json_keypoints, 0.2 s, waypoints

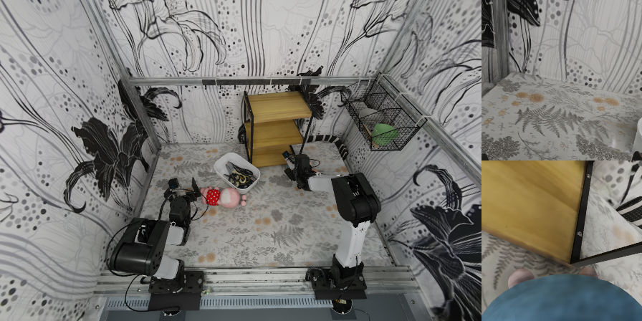R 509 -235 78, 82 -12 -57, 28 -77 57, 74. L 354 316 162, 98 19 -7, 20 -97 13, 89. Camera -128 62 893, 64 -1 -77, -1 -100 -1
{"right": {"points": [411.3, -221.2, 146.0, 496.0, -198.8, 51.5, 522.5, -271.8, 104.8]}, "left": {"points": [236.5, 292.5, 170.6, 364.8, 262.7, 169.1, 343.2, 368.3, 155.5]}}

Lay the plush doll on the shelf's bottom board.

{"right": {"points": [410.5, -210.8, 159.2, 506.7, -198.8, 83.5, 522.6, -238.3, 116.6]}, "left": {"points": [236.5, 292.5, 170.6, 364.8, 262.7, 169.2, 343.2, 368.3, 155.6]}}
